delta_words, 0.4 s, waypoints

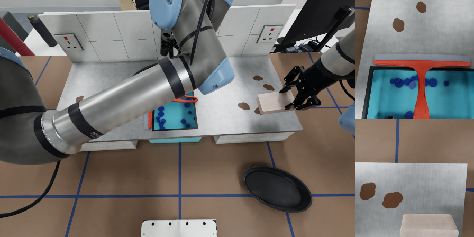R 370 473 336, -15 98 8, 7 10 -99, 58. L -6 461 401, -31 95 -4, -6 2 100, 80. Camera 700, -1 87 49, 100 1 0

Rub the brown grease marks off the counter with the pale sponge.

R left 1 down 52 away 140 tipnear 5 ccw 6 tipleft 5 close 39 L right 0 open 1
